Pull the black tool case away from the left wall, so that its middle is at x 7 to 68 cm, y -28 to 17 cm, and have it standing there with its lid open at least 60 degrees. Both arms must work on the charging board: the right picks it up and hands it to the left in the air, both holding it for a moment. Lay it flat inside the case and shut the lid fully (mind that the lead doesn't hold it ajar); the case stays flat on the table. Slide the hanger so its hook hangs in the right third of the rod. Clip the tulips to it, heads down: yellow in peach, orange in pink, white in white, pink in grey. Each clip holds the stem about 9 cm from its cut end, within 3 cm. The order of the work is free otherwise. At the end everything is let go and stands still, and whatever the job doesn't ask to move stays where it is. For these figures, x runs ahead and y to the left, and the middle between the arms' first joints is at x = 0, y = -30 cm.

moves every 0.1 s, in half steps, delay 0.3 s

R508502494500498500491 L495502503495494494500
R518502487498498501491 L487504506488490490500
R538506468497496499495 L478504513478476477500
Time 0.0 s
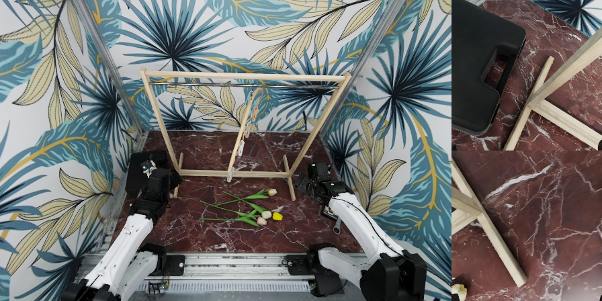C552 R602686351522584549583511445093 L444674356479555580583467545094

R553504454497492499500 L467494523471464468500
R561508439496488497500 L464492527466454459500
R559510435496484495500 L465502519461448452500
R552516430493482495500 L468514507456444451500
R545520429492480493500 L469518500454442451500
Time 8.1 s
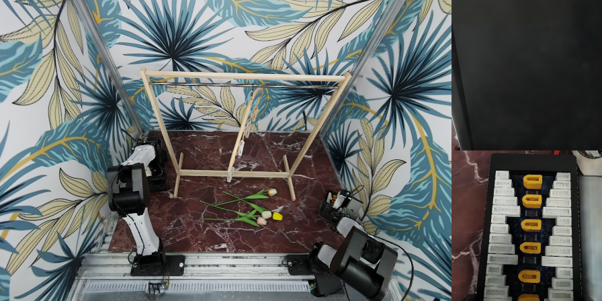C552 R636716337529580553588500452068 L431706368498600496481503598077

R495516485494506505490 L496512497
R496516487494506505490 L496510497
R497516486494506505490 L496510497
R496516487494506505490 L496510497
R495516485494506505490 L496510497
R497516484494506505490 L496510497
R497516486494506505490 L496510497
R497516484494506505490 L496510497
R496516487494506505490 L496510497
R489518477489506510490 L499510489500500500490
R484518468484506512490 L503510483
R481504467484506512490 L510510457500502500490
R481488465482506513490 L517508436499504498490
R484470468484506512490 L524508413494506496490
R487452473487506511490 L529506401491508495490
R492436479492506506490 L531504400491508495490
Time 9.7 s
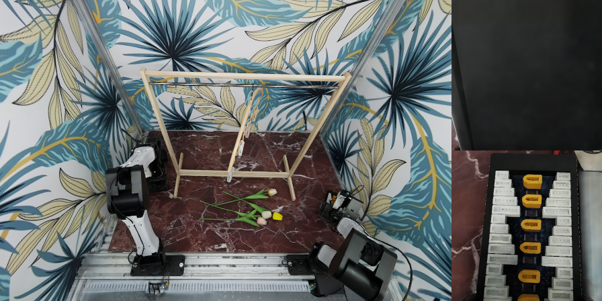C552 R635715336528581551588500452068 L432706366498600500481500598077

R500500500500500500490 L500500500500500500490
R500500500 L500500500
R499514498 L498502505
R500496500 L498502505
R504488505 L498500505
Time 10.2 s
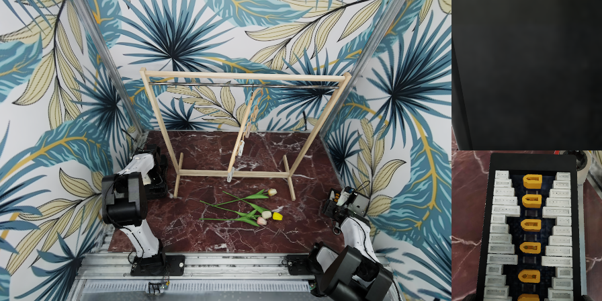C552 R633708334527583549587501451068 L433707359499600499482501598077

R504490505 L498500505
R504492503 L498500505
R504492503 L498502505
R504492503 L498500505
R504492503 L499500503500500500490
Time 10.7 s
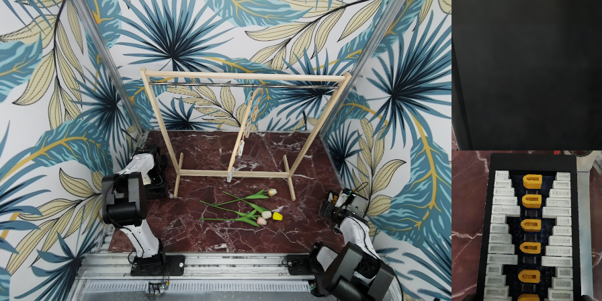C552 R633709334526584548587501451068 L433707359499600499482501598077

R504492503 L500500500
R504492503
R504492503
R504494503
R504494503
R504494503
R504494503
R504494503
R504494503
R501496502
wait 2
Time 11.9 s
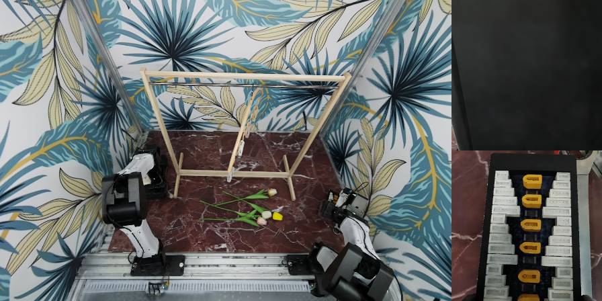C552 R633709334526583549587501451068 L433707359499600499482501598077

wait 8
R494500492495500503490 L503500496
R487498482492500506490 L503498492
R486478480492500506490 L508496480
R489460483493500504490 L515496466500502500490
R492444488496500502490 L522496449
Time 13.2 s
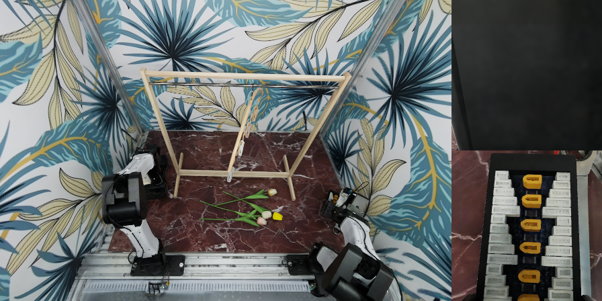C552 R633708334526584548587501451068 L433707359499600499482501598077

R495440489 L528496435497504499490
R495444489498500501490 L530494430497506499490
R496452491498500501490 L534494432498506501490
R495472489 L528494448498506501490
R496488491 L524492455
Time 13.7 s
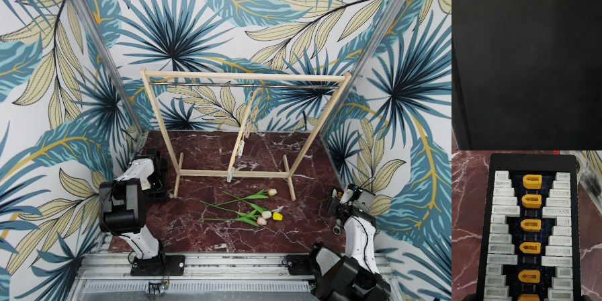C552 R632697333526583549587501451068 L435707352499600499482501598077

R496498493496498502490 L522492458497506499490
R499498494 L521492456
R502494499 L520492459
R503492501 L517492467
R503494501 L516492470
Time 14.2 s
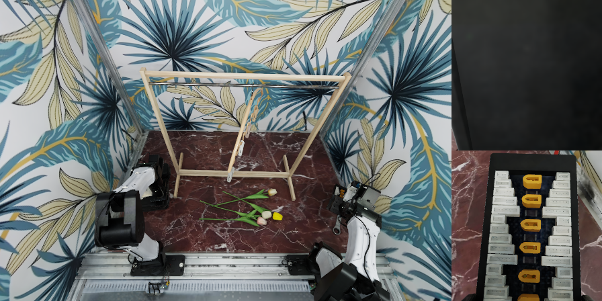C552 R632692332526583549587501452068 L438707344499600500484500599077

L516492470498504501490
L517492467
L517492467
L514492473498504501490
L511492477
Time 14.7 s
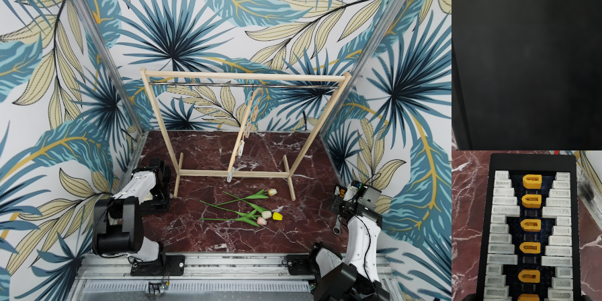C552 R632691332526583549588501452068 L440707340499600500485500599077

L510492479
L508492480
L509492482
L507492483
L507492483
